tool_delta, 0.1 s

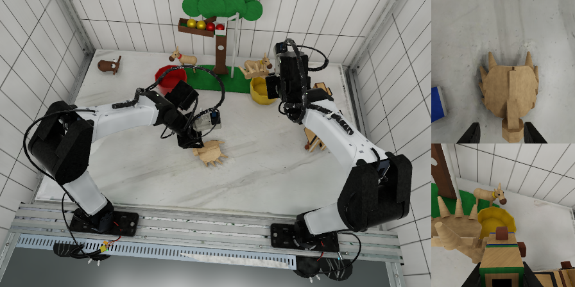R 201 607 565, 4 54 84, 97 -21 9, 31. L -48 756 425, 46 89 5, 19 -4 -98, 42. Camera 847, 1 88 48, 100 -1 0

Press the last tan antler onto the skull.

R500498498501500500469 L501507498500456496496
